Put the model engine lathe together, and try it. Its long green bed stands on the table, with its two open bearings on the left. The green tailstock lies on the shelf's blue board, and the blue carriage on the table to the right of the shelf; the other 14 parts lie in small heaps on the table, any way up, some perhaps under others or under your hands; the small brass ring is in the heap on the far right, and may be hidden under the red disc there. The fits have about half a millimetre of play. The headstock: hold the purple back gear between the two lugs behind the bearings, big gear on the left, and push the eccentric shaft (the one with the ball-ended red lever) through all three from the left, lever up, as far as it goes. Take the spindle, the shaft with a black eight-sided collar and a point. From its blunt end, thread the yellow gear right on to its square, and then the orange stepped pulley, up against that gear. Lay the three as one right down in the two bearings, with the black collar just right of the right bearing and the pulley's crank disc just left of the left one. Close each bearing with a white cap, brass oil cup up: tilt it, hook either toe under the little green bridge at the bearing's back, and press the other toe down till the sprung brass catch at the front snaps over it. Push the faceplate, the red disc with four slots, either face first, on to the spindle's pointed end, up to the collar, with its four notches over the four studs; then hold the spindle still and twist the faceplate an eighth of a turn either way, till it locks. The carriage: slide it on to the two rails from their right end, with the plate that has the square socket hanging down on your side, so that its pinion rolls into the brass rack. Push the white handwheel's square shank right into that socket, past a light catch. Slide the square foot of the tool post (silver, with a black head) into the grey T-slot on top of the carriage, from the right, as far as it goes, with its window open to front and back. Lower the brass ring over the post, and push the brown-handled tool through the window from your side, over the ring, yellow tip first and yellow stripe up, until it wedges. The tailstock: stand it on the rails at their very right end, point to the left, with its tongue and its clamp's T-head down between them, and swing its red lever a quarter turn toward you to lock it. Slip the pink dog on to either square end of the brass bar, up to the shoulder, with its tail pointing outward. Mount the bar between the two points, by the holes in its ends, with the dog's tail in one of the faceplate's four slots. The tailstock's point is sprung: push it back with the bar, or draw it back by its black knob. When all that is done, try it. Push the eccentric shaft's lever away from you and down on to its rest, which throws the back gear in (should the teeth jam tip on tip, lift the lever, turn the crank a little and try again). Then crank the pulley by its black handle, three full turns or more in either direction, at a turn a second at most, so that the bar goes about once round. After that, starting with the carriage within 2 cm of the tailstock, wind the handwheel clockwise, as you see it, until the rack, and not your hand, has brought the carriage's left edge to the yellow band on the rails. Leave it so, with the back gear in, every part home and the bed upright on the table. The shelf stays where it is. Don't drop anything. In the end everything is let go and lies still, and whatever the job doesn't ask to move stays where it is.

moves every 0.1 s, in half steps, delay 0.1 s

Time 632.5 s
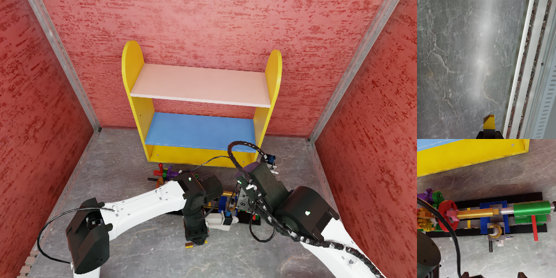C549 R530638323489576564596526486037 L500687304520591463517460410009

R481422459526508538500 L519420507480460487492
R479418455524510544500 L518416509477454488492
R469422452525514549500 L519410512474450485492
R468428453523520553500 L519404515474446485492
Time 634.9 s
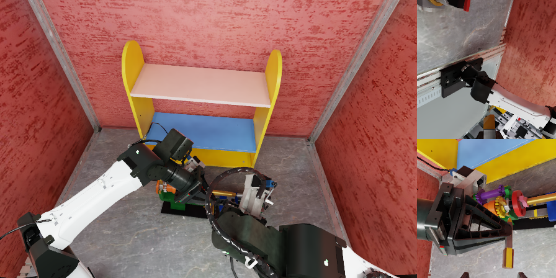C549 R512624308468558575584554494037 L509645321577561481563426523009

L505438515497472486492
L503438509503480485492
L503442507504484486492
L504442505507488485492
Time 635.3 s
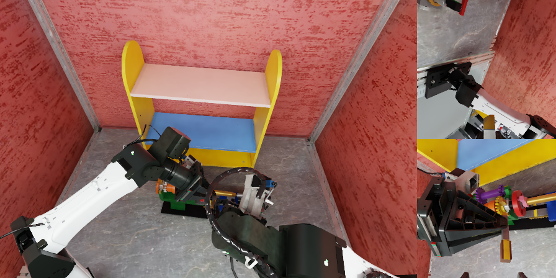C549 R512624308468558575584554494037 L509642322580559487560427534009

L505440503510488485492
L504436500511490483492
L503438502512492484492
L503444502511494486492
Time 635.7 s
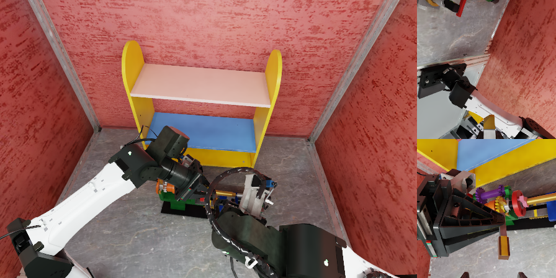C549 R512624308468558575584554494037 L508640322581558490557427537009

L503450502513496487492
L503450502513496487492
L504450500513498487492
L504450500513498487492
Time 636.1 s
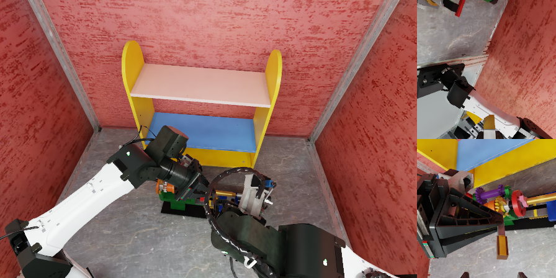C549 R511625308468558575584554494037 L508639323581558490557427538009

L504452500513498487492
L504460500512500489492
L504474500507500493492
L504490500
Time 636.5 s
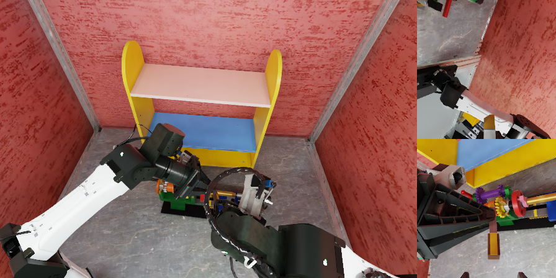C549 R511625308468558575584554494037 L509633323584554494552422534009

L504502500
L503506499
L502506501
L501506503
L501506503
L501506503
L501508503
L501508503
L501506503
L501506503
L502506501
